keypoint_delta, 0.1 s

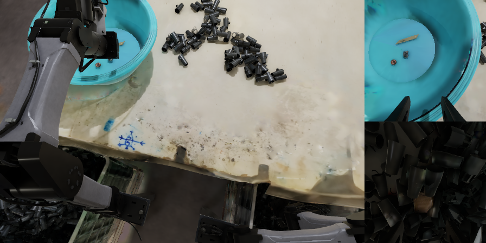R 438 962 -90, 23 97 7, 31 0 -95, 56. L -223 484 406, 0 82 58, 100 0 0, 42. Camera 700, 0 94 33, 100 0 0

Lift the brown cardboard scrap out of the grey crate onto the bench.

R500500499495501505497502496 L500500500504500500495500500
